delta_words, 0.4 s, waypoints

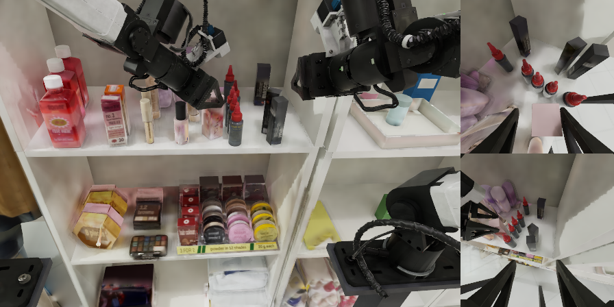R 159 242 537, -25 56 79, 95 0 31, 61. L -25 324 623, 60 65 46, 60 1 -80, 61. Camera 420, 3 61 79, 100 -5 0

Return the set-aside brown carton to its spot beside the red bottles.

R right 0 tipaway 0 close 1 L right 2 down 8 near 3 tipnear 1 close 14
